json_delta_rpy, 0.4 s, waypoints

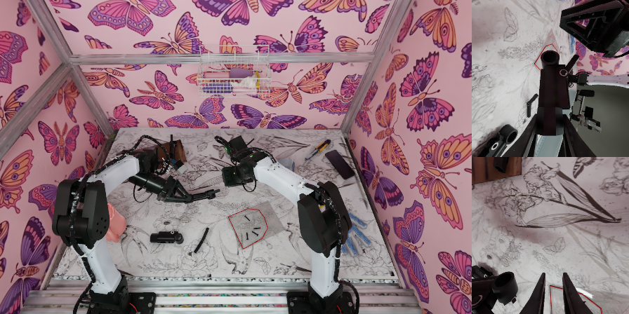R 385 -26 116, 32 35 -88, 32 -91 -25, 20. L 300 122 135, -21 -85 -48, -21 -44 87, 30. Camera -116 -51 884, 62 0 -78, 0 -100 -1

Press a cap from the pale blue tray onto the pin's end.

{"right": {"position": {"x": 36.9, "y": -61.2, "z": 12.5}, "rotation": {"roll": -3.4, "pitch": -4.6, "yaw": -1.2}}, "left": {"position": {"x": 5.5, "y": -6.9, "z": -4.3}, "rotation": {"roll": 7.6, "pitch": 7.4, "yaw": 8.0}, "grip": 0.00}}
